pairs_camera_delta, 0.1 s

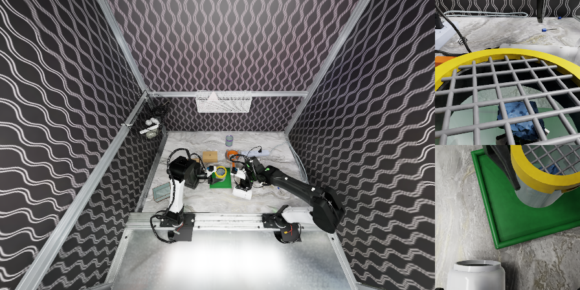R 132 227 813, -56 40 73, 27 -74 62, 90. L 19 213 909, 99 2 15, 8 78 -62, 70. Camera 887, -1 -63 -78

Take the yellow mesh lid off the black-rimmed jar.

R: position x=-30 y=-33 z=-1 rotation rx=+1.5 ry=-3.4 rz=+0.3 grip=+4 | L: position x=+0 y=+0 z=+0 rotation rx=+0.1 ry=+0.0 rz=+0.1 grip=-10
